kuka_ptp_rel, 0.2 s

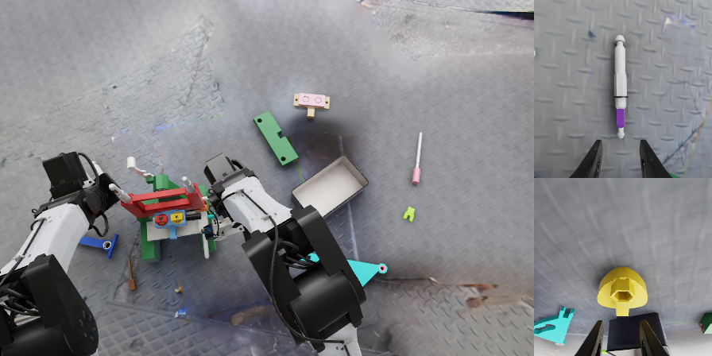R joints 14 126 77 -46 15 -74, 362 -118 63, -1 -26 -96, 100 -2 -1, 34. L joints 6 137 91 -16 1 -18, 538 220 60, 47 3 -88, 36 -92 16, 36. Camera 165 -64 875, 34 -10 -93, -29 -96 0

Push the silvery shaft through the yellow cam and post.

R: PTP_REL {A1 -0.01, A2 0.65, A3 -0.37, A4 1.03, A5 0.00, A6 -0.03}
R: GRIP(33.7)
L: GRIP(36.6)
